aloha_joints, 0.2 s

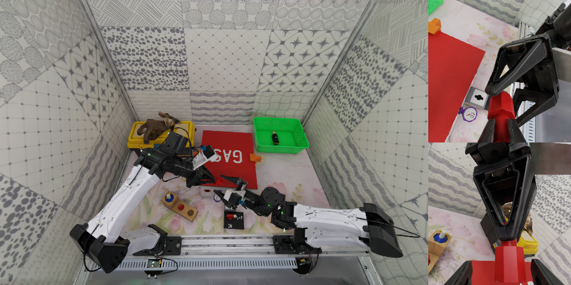R joints 70 63 30 34 8 -36, 157 40 281, 48 88 2, 71 -41 57, 59. L joints -28 69 78 -67 48 27, 168 76 308, -5 -83 -56, -93 -17 33, 15. Camera -132 80 886, 63 -2 -77, -1 -100 2
[-0.497, 1.205, 1.369, -1.177, 0.829, 0.474, 0.17, 1.221, 1.092, 0.530, 0.591, 0.144, -0.629, 0.65]

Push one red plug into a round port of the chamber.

[-0.497, 1.205, 1.369, -1.177, 0.829, 0.474, 0.00, 1.205, 1.123, 0.551, 0.614, 0.136, -0.633, 0.66]
